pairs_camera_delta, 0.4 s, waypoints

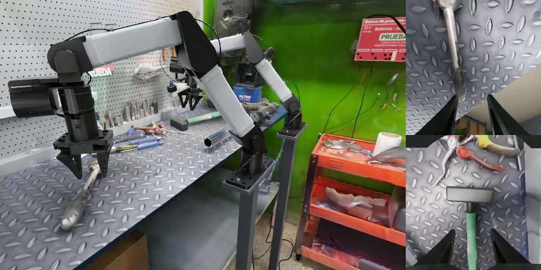R -69 -130 1086, -15 96 25, -65 -28 71, 63. L -246 84 527, 2 93 36, 99 -7 13, 51. Camera 352, 0 -93 -36

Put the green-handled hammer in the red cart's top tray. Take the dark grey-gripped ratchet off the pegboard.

R: position x=-6 y=+61 z=+10 rotation rx=-0.4 ry=+0.4 rz=-2.3 grip=-1 | L: position x=-42 y=+14 z=+48 rotation rx=+0.0 ry=-0.6 rz=+0.3 grip=-1
